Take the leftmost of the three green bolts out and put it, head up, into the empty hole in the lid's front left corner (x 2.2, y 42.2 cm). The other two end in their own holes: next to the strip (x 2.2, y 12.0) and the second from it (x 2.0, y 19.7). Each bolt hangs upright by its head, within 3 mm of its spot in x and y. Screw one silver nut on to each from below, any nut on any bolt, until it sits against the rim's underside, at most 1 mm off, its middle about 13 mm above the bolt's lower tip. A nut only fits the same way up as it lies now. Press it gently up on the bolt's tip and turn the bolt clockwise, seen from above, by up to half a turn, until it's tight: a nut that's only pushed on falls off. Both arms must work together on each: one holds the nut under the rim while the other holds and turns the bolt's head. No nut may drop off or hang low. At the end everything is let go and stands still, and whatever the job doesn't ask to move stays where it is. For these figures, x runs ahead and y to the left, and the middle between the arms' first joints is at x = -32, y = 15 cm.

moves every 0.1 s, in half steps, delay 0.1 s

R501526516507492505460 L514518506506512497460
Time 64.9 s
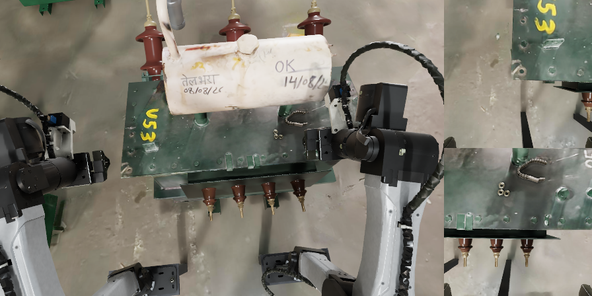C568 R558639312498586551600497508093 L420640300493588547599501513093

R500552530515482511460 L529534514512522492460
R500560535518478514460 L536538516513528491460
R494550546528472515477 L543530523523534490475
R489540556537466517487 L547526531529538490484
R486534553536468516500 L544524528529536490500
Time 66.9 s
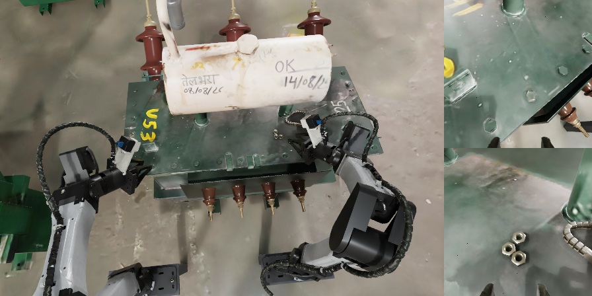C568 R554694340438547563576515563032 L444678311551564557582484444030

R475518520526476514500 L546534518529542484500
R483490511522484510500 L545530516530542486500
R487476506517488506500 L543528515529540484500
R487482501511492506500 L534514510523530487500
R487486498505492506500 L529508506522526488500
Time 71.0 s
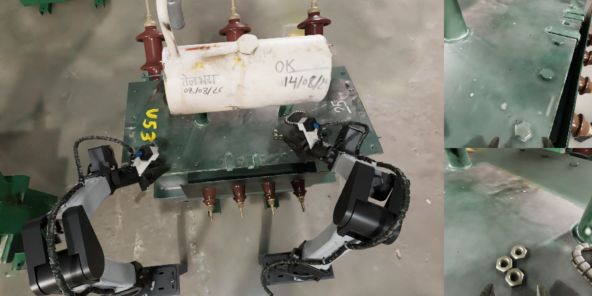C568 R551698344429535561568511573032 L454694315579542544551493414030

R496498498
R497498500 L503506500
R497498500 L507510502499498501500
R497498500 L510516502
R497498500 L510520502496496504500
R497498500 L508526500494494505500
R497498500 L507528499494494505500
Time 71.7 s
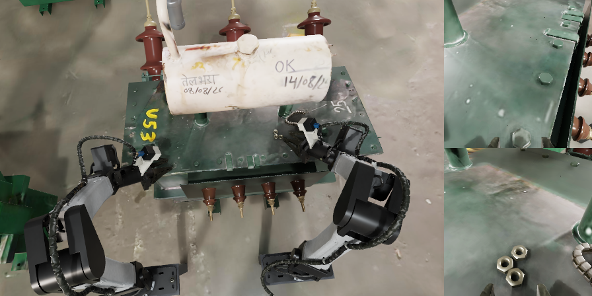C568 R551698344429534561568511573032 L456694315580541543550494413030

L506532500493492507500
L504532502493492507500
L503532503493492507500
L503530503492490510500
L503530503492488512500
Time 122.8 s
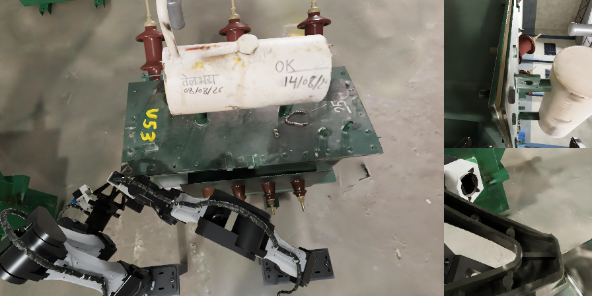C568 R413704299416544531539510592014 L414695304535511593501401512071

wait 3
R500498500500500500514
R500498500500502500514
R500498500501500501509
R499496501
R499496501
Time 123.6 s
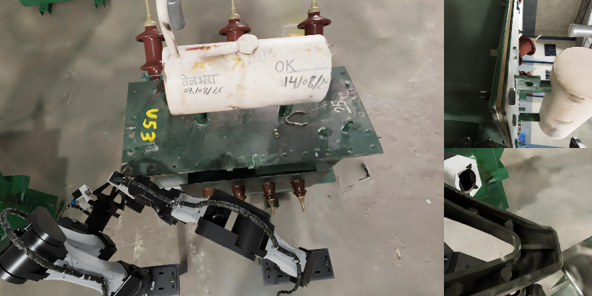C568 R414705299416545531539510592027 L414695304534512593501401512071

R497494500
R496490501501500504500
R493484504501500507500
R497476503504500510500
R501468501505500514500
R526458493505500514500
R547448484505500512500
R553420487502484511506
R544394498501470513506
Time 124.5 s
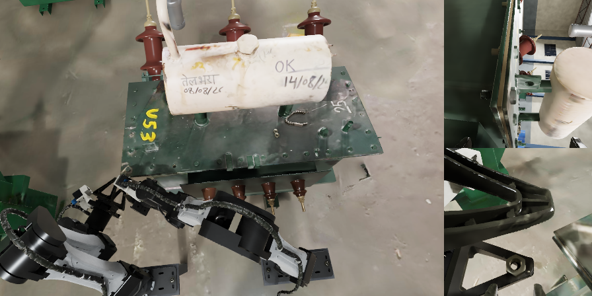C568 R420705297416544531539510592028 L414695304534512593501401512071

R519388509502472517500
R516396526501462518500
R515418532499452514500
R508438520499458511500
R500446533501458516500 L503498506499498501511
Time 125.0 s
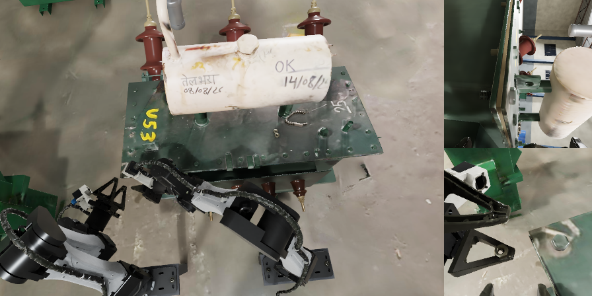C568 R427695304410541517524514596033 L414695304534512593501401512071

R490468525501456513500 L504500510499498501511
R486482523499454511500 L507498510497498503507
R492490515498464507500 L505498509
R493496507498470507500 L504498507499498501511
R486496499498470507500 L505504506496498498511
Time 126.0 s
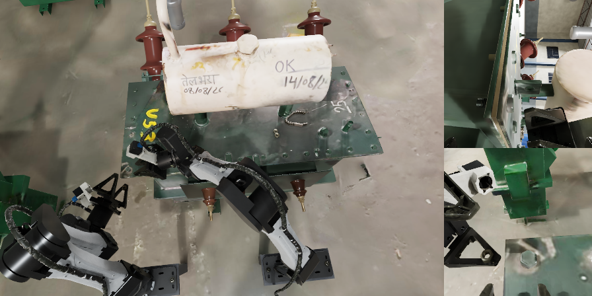C568 R425696313408536488495518598033 L415695306532513594504401512092

R488490508501482507500 L506502503
R491488505501484507500 L506502503
R494484503501488507500 L504502502
R496482498501490507500 L504502502
R496480498501492507500 L504502502
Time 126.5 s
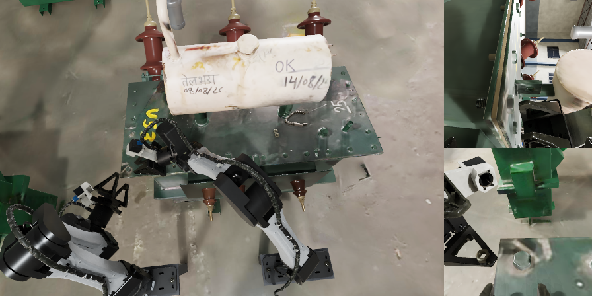C568 R424698315408535483489518598033 L415695306532513594504401512092

R494480500501494507500 L504502502
R494480500501494507500 L504502502
R494480503501494507500 L504500502
R494480503501494507500 L504500502
R494480503501494507500
R494480503501494507500
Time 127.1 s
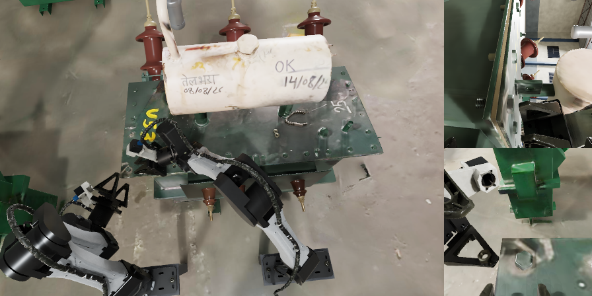C568 R424698315408535482488518598033 L415695307532513594504401512092

R494480503501494507500
R496482501501496504500 L503504500496500496500
R497488500 L501506499495498494500
R500494500 L501508499495498494500
L501508499495498494500
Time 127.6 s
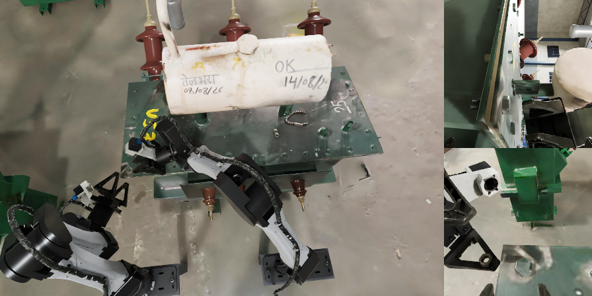C568 R423696315408533480486518597033 L415694307532513594506401511092

L503510497495500494500
R499496501 L503510497495500494500
R499496501 L503510497495500494500
R499496501 L503510497495500494500
L503510497495500494500
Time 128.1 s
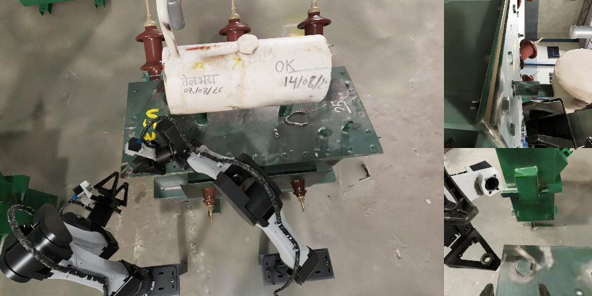C568 R423696315408533480485518597033 L415694307532513594505401512092

L503510497495500494500
L503508497495500494500
L503506497496500496500
L503504497
hold
hold
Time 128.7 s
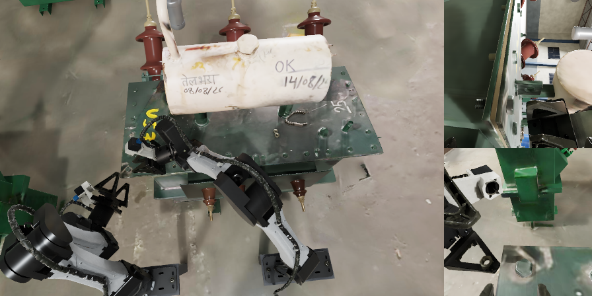C568 R423696315408533480485518597033 L415695307532514594504401513092

R494498500501502501500
R487498501504506502500
R483498502506508500500
R479498503508512500500
R476498503510512499500
R473498500510512499500
R473498500510514499500
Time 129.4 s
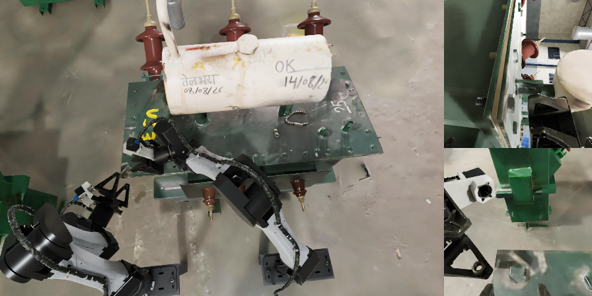C568 R421696316407534484489515598033 L416695307532514594503401514092

R473496503510514499500
R477500505510514499500
R479504503510514496500
R481508503509516495500
R483506502507512496500
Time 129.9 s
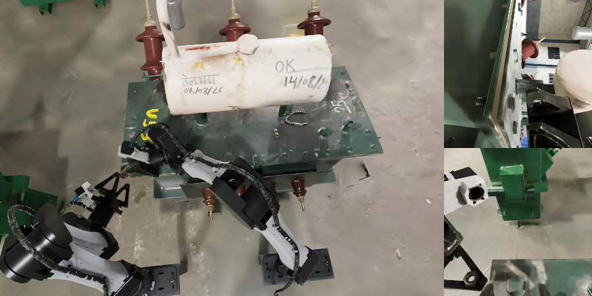C568 R418696316407537491494510599033 L416695307532514594503401514092

R487510501506512495500
R491514502506512492500
R493518501506512489500
R493520498506512489500
R494522497506512486500
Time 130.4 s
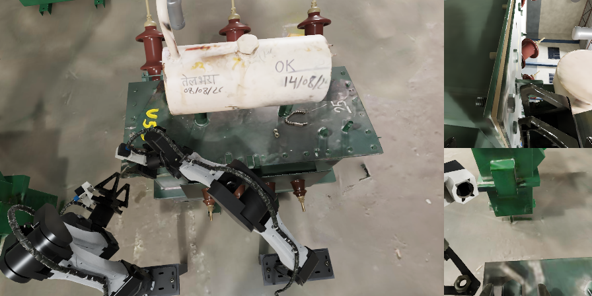C568 R417698316409541497500507600033 L416695307532514594503401514092

R494522497508512488500
R496524498508512485500
R497524500509512486500
R500530497508512485500
R500500500500500500500
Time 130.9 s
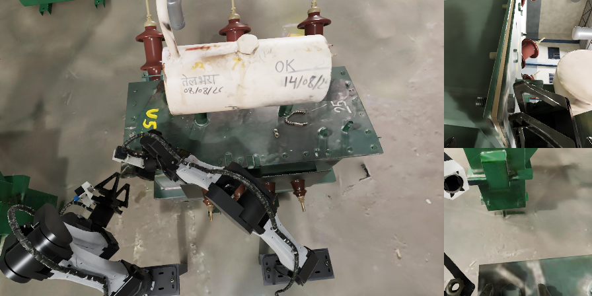C568 R416700316411545502504504600033 L416695307532514594503401514092

R500500500500500500500
hold
hold
R497500494500500500467
R495502491500498500467
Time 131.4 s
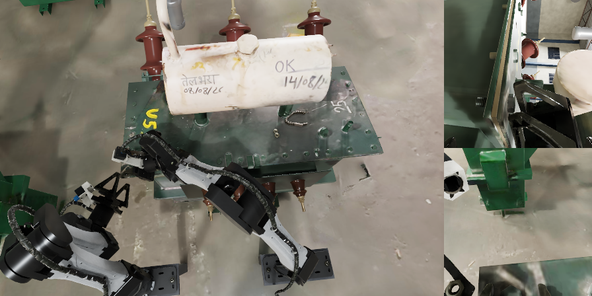C568 R416700315411545502504504600024 L416695307532514594503401514092

R497500497500500500485
R497500500501502499485
R499502501501502499485
hold
R500492503498500504490 L499498511
R500486503497496508490 L501496518
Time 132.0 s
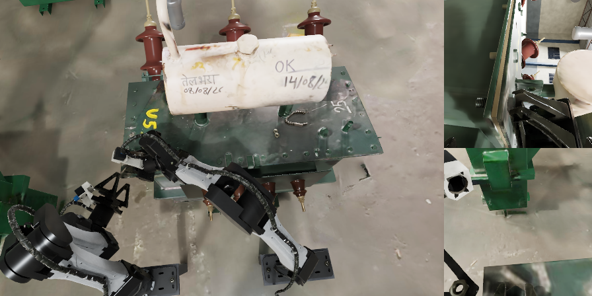C568 R415700315411545501503504600015 L416695307532514594503401514092

R499482501497494511490 L500494524
R499482501497496511490 L495492521
R498480504497496511490 L492494521
R497480503497496511490 L492494521
R497480503497496511490 L493494522
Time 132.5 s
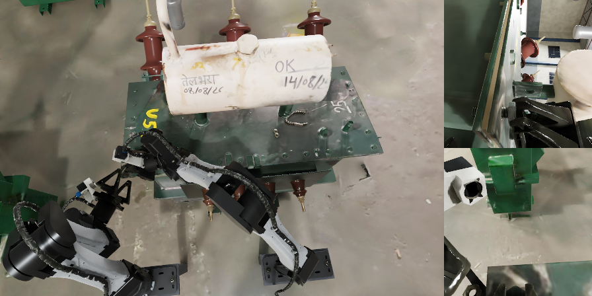C568 R416699315409542497500506600015 L417694310533514593503401514092

R497478503498498513490 L493492522
R497478506499498511490 L492494521
R497482503500498508490 L491494517
R497486503498500507490 L491496511
R497488503500500506490 L493498507
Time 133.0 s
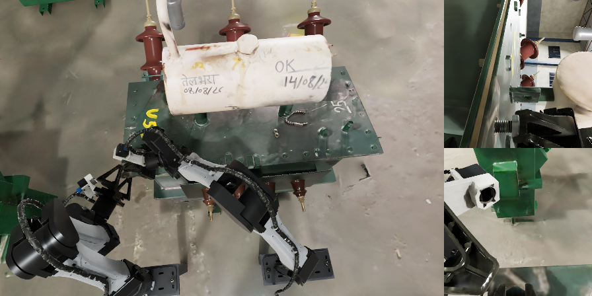C568 R416697315408539495498508600015 L417694312533515593503401515092

R497488503500500506490 L493496507
R497488503500500506490 L493496507
R497488503500500506490 L494496505
R496488504 L494496505
R496488504 L494496505
R496488504 L494496505
R496490504 L494496505
R496490504 L494496505
R496490504 L494496505
R497492503 L494496505
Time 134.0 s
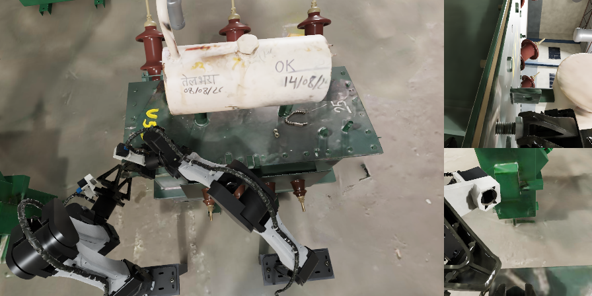C568 R416697315408539494497509600015 L417694313532515593502401515092

R497492503 L494496505
R497492503 L494496505
R496492501 L494496505
R497492503 L494496505
R496492501 L494496505
R496492501 L496496504
R496492501 L496498504
R496492501 L497498503
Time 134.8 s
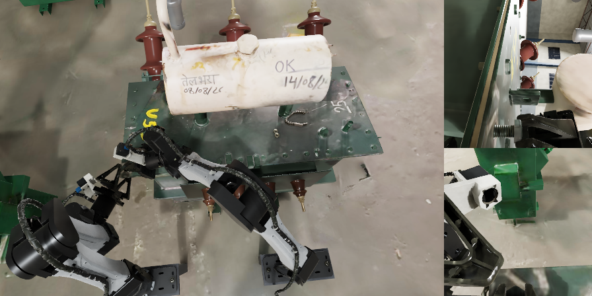C568 R416696315408538494498509600015 L417694313532515594503401514092

R496492501 L497498503
R496492501 L497498503
R496492501 L497498503
R496494501 L497498503
R496494501
R499494499 L502500511
R501496499501498501490 L506500519
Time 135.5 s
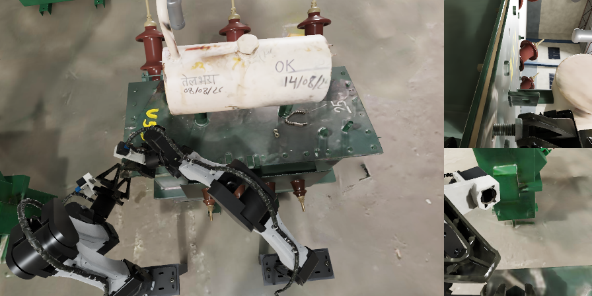C568 R416696316407538495498509600015 L416693313532514594503401514092

R503496497500496503490 L507500523
R503496497 L504502516
R500496494 L501506513
R500498494 L502508514
R500500494 L503506519
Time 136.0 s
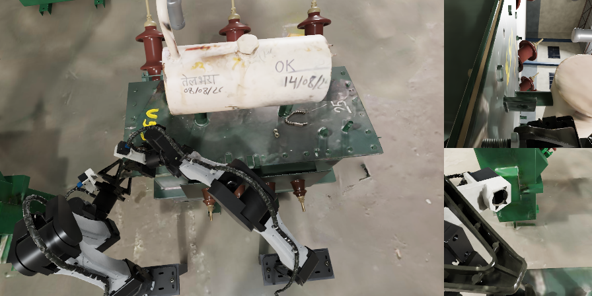C568 R416695316407536494497509600015 L418693317532514594504401513092

R502500496 L503506519497500500500
R502502496 L502506517
L499506511
R502502496 L500506506
R502502496 L500506503
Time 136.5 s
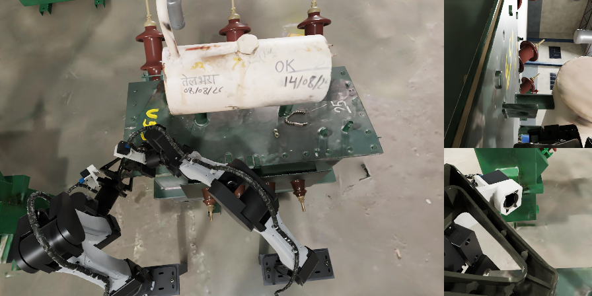C568 R416695316407536494497509600015 L418693320533515593503401515092

R502502496 L501506501
R502502496 L500506500
R502502496 L500506500
L500506500
L500506500
L500506500
L500506500
L500504500
hold
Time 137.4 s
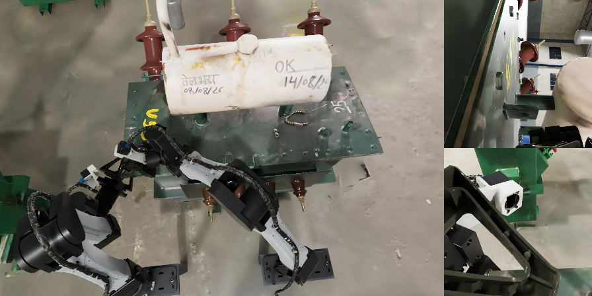C568 R416695316407536493496509600015 L418693320532515593503401515092

hold
hold
L500500500500500500493
L499498501500500500493
L499494501500500500488
L499492501501500501491
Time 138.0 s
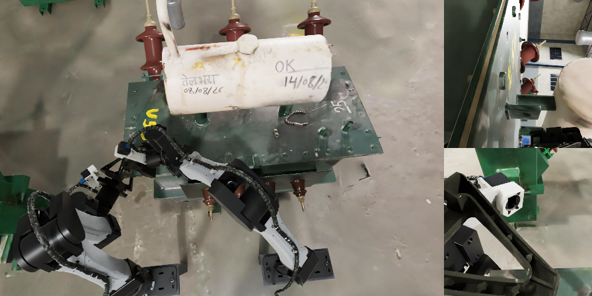C568 R416695315407536493496509600015 L418694320532516593503401516085

L499486501504500502493
L499478501507502502500
L499474501510502502500
L499470501511502501500
L499470501511502503500
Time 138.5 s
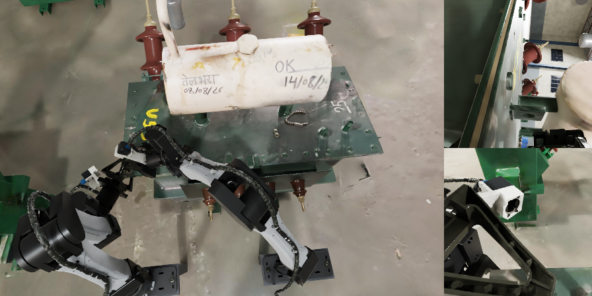C568 R416695315407536493496509599015 L418695320532517593501402518077

L500470503511504503500
L500470503513504505500
L500468503513504505500
L500468503513504505500
L500468503513504505500
L500468503513504505500
L500468503513504505500
L500468503513504505500
L501470501513504505500
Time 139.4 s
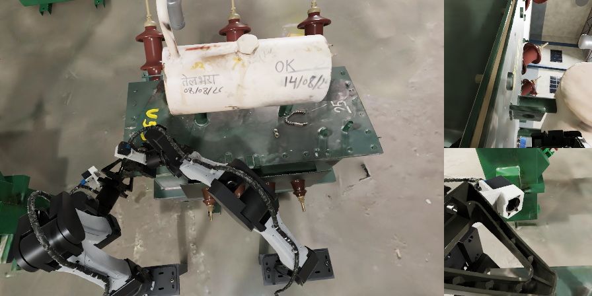C568 R416696315407536493496510599015 L418695320532517593499402519077

L503470503511504506500
L504472502512504508500
L504472502512504508500
L503474500512504508500
L503474500512504508500
L503474500512504508500
L504474502512504508500
L504476502512504508500
R500508497 L506476500512504508500
R500524494500500497490 L504478499512504508500
R500530494 L504478499512504508500
R502536493499500496490 L504480499512504508500
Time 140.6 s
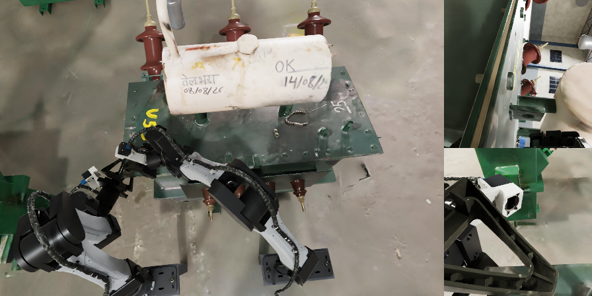C568 R417697315407537494497509600015 L418695320532517593499402519077

R506546495493502493490 L504480499512504508500
R513558496491502490490 L506482497512504508500
R514556512495506491490 L506482497512504508500
R517552528498510491490 L506484497512504508500
R509540524500508494490 L506484497512504508500
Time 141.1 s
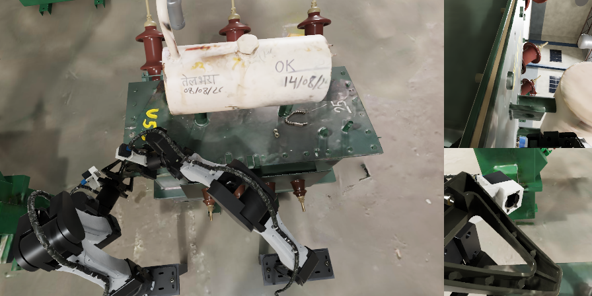C568 R417697315407537495497508600015 L418695320532517593499402518077

R498530515504506499490 L506484497511504506500
R492528497500500500490 L506486497511504506500
R485530478499494501490 L506486497511504506500
R490542468493490498490 L507486496511504506500
R492554459487486495490 L506486497511504506500
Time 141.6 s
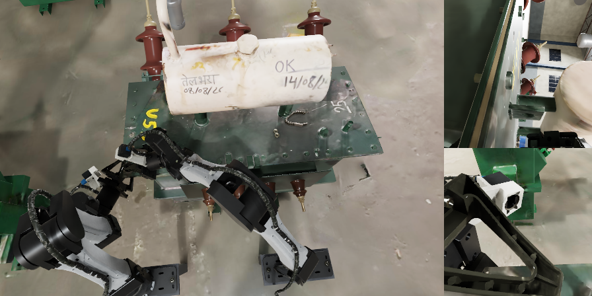C568 R416697315407536495498507600015 L418695320532516593499402517077

R500564462483488491490 L506486497511504506500
R507574466481490488490 L504486496511504506500
R514576482482496486490 L506486497510504508500
R519578494485500487490 L506486497508502506500
R521580500487502485490 L506486497508502506500
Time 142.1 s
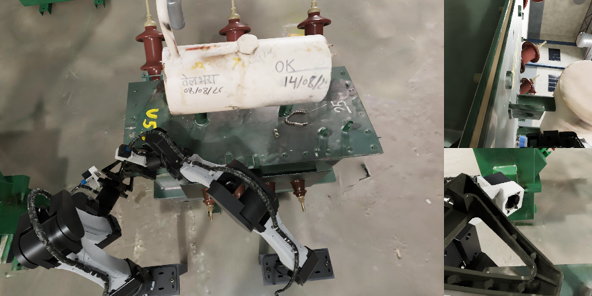C568 R416697315407536495498507600015 L418695320532516593499401517077

R517570506489504488490 L504488496508502506500
R511562512493504490490 L504488496508502506500
R508560503492502491490 L504488496508502506500
R504560496492500491490 L504488496508502506500
R503560492490498492490 L504488496508502506500
R503560492490498492490 L504488496508502506500
R505560493490498492490 L504488496508502506500
R505560493490498492490 L504488496508502506500
R504560496492500491490 L504488499508502506500
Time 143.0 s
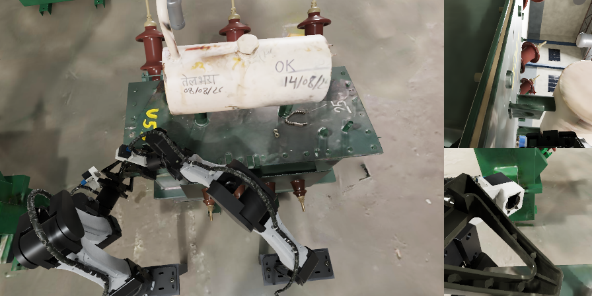C568 R416697315407536495497507600015 L418695319532516593499401517077

R504562496492500491490 L503488500508502506500
R504562496492500491490 L503488500508502506500
R504562496492500491490 L503488500508502506500
R504564496492500491490 L503488500508502506500
R504564496492500491490 L503486500508502506500
R506562497491502490490 L501486501508502506500
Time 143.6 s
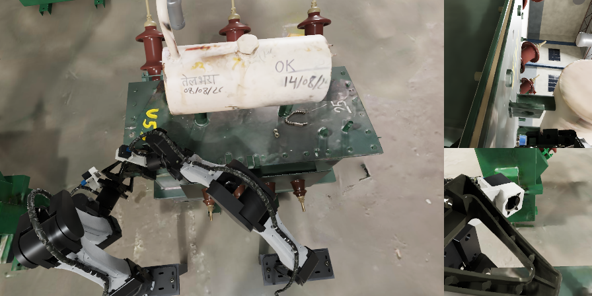C568 R416697315406535494496507600015 L418695319532516593500401517077

R506560497491502490490 L501484501508502506500
R506560497492502488490 L501484501508502506500
R506560497492502488490 L501484501508502506500
R506558497492502488490 L499484499508502506500
R506558497491502490490 L497484497508502506500
R506558497491502490490 L496482496508502506500
R506558497492502488490 L497482494508502506500
R506556497492502488490 L495482491508502506500
R506556497492502488490 L493482490508502506500
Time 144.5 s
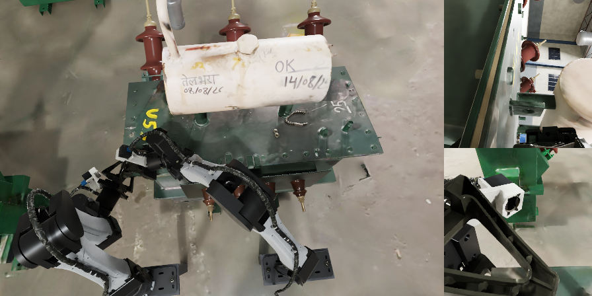C568 R416697314406535494496507600015 L419695318533516593500401517077

R506556497492502488490 L490480492508500506500
R506556497492502488490 L486480494508498506500
R506556497492502488490 L486480497508498506500
R506554497492502488490 L486480499507496507500
R506554497492502488490 L486480502507496507500
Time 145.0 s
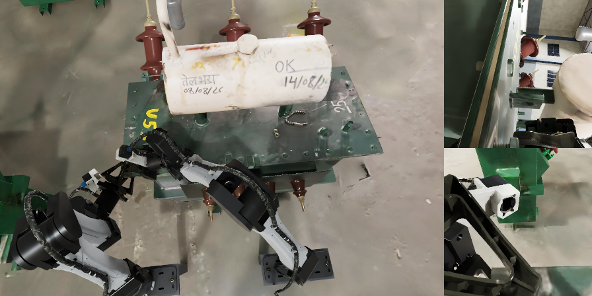C568 R416698314406535493496507600015 L419695317536515592499401516077

R506554497492502488490 L486480502507496507500
R506552497492502488490 L486480502507494507500
R506550497492502488490 L486480502507494507500
R506550497492502488490 L487480504507496507500
R506548497492502488490 L486478505507494507500
R506548497492502488490 L486478505507494507500
R506548497492502488490 L486478505507494507500
R506546497492502488490 L486478505507494507500
R506546497492502488490 L486478505507494507500
R506546497492502488490 L486478505507496507500
R506544497492502488490 L484480501508496509500
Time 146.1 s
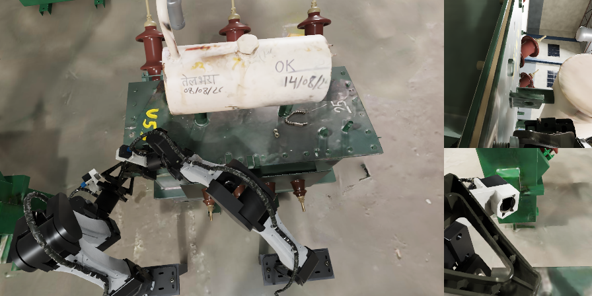C568 R416698314406534493495507600015 L419695317536515592498402517077

R506542497492502488490 L480480496508496509500
R506542497492502488490 L482480498511496509500
R506540497492502488490 L483482499511496509500
R506540497492502488490 L484482504511496509500
R506540497492502488490 L484482504509496510500
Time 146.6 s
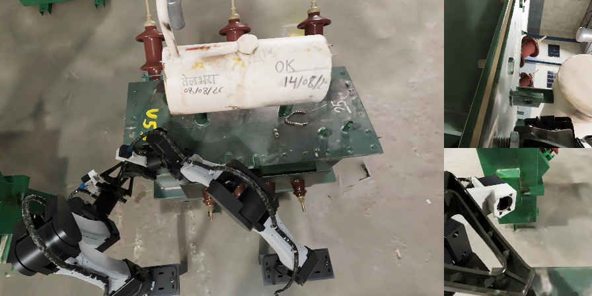C568 R416697314406534493495507600015 L418694316536516592498402518077

R506538497492502488490 L484482504509496510500
R506538497492502488490 L484482504509496510500
R506538497492502488490 L484484504509496510500
R506538497492502488490 L484484504509496510500
R506536497492502488490 L484484504509496510500
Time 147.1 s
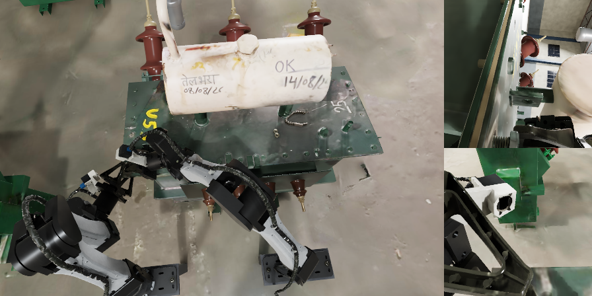C568 R416697314406534493495508600015 L419694316536516592498402518077

R506536497493502490490 L484484504509496510500
R506536497493502490490 L484484504511496509500
R506536497493502490490 L487484504510496508500
R506534497493502490490 L487486504510496508500
R506534497493502490490 L488486505508496509500
